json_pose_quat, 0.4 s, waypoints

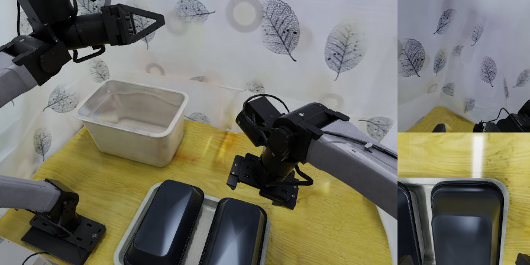R 165 -111 187, 14 16 -98, 2 -99 -16, 91. L 269 145 490, 48 -87 10, -82 -41 39, 35. Camera -179 -108 692, 66 25 -70, 35 -94 0
{"right": {"position": [0.165, -0.111, 0.187], "rotation": [0.081, -0.994, -0.005, -0.071], "gripper": 0.091}, "left": {"position": [0.269, 0.145, 0.490], "rotation": [0.497, 0.636, -0.217, 0.549], "gripper": 0.035}}

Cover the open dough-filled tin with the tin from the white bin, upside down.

{"right": {"position": [0.166, -0.119, 0.202], "rotation": [0.077, -0.993, -0.016, -0.088], "gripper": 0.092}, "left": {"gripper": 0.036}}
